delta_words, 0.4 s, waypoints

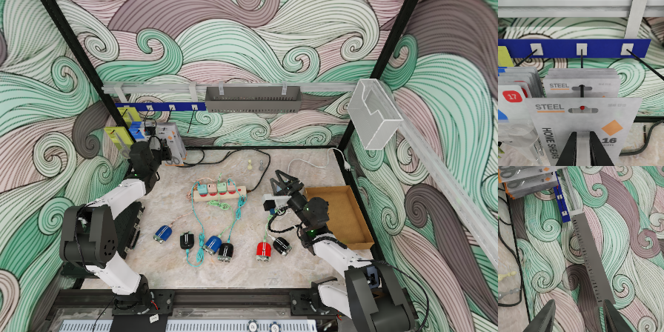R 89 605 450, -58 -18 80, 29 -96 0, 46. L -366 616 648, 0 16 99, 100 1 0, 12. Camera 883, -1 77 64, 100 1 0

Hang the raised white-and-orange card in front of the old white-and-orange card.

R tipaway 0 close 1 L down 1 away 5 tipaway 0 close 6
